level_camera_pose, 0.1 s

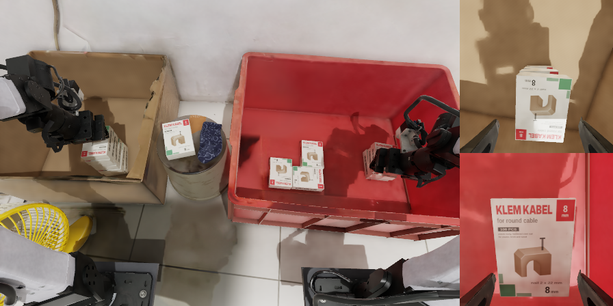R 446 646 256, 5 97 24, 98 0 -20, 84. L -359 553 304, -3 97 25, 99 -1 17, 83. Camera 730, 0 90 43, 100 0 0
R611662314505597524598500480084 L410638326497597525599499517083

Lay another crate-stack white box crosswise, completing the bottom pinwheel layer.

R611662314505597524598500481054 L410638326497597525599499517084
